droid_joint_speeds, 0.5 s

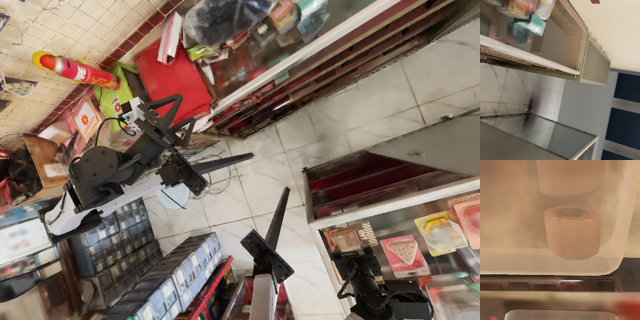R joints -33 97 58 -49 -5 81, 254 -369 21, 8 7 -99, -91 42 -4, 62. L joints -18 47 57 -37 -20 -101, 285 206 300, 90 9 -43, 43 4 90, 91. Camera 403 -31 669, -28 17 -95, 63 -71 -31

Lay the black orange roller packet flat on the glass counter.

[0.00, 0.00, 0.01, 0.02, 0.00, -0.01, 0.35, 0.00, 0.00, 0.00, 0.00, 0.00, 0.00, 0.00]
